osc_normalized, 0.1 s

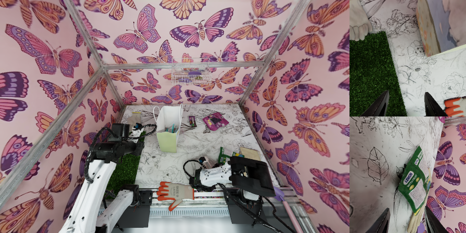R 147 -204 47, 59 -63 -50, 27 -42 86, 46. L 223 270 219, 48 -15 -86, -33 -94 -2, 49. Camera -52 71 797, 63 0 -77, -1 -100 -1

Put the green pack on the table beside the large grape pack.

[0.000, 0.003, -0.015, -0.024, 0.003, 0.010, 0.04, 0.000, 0.000, 0.000, 0.000, 0.000, 0.000, -0.06]
